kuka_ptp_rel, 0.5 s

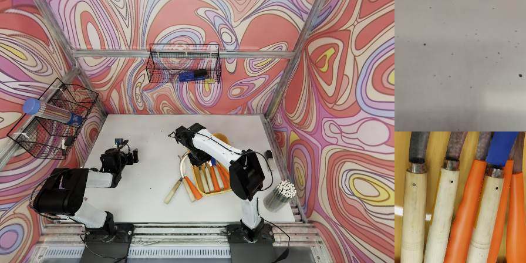R joints 42 110 97 -83 15 19, 279 -109 149, 10 -27 -96, 39 -88 29, 31. L joints -1 89 22 41 -3 -1, 383 307 85, 89 4 -45, 4 -100 0, 93. Camera -139 -72 883, 64 0 -77, 0 -100 0

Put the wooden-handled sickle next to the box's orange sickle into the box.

R: PTP_REL {A1 7.28, A2 2.59, A3 5.61, A4 -1.67, A5 -4.69, A6 5.26}
R: GRIP(32.6)
